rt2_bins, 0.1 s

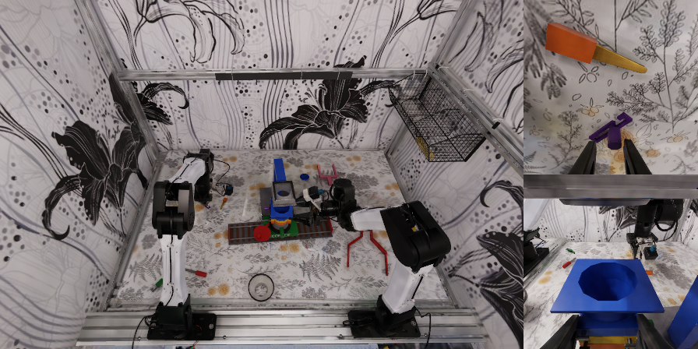R 326 -46 150, 2 99 -13, 100 -2 -1, 54. L 450 295 33, 1 11 -99, -100 -5 -1, 26. Camera -129 58 897, 64 0 -77, -1 -100 -1

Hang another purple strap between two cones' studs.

0 128 128 128 128 128 128 217 128 128 128 128 128 128 179
